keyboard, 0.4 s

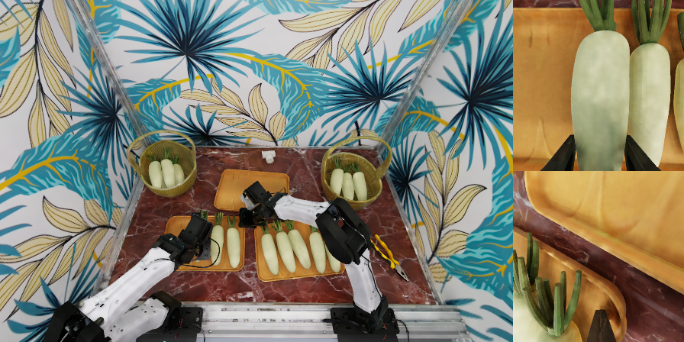R -55 870 416, -57 82 4, 81 54 22, 0. L -193 824 306, -1 92 39, 100 1 2, 44. Camera 889, 0 79 62, 100 -1 0

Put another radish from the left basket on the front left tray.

L> d2 f13 w4 i1 x16
